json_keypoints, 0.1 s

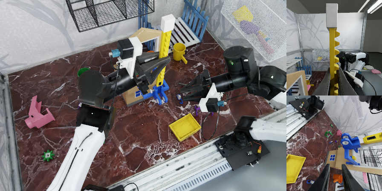R 166 -92 270, 30 85 -43, 59 19 79, 30. L 194 -4 458, 2 -96 26, -100 -2 -1, 16. Camera -105 181 857, 47 -21 -86, -40 -92 0
{"right": {"points": [130.0, -193.7, 322.0, 151.4, -96.4, 250.7, 180.4, -86.8, 289.7]}, "left": {"points": [191.8, 111.7, 426.6, 175.7, -4.4, 458.1, 211.8, -3.7, 458.5]}}

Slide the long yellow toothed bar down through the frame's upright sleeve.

{"right": {"points": [130.1, -193.7, 322.1, 151.2, -96.4, 250.5, 180.6, -86.7, 289.9]}, "left": {"points": [192.0, 112.6, 424.2, 184.6, -3.0, 456.9, 204.6, -2.5, 457.2]}}
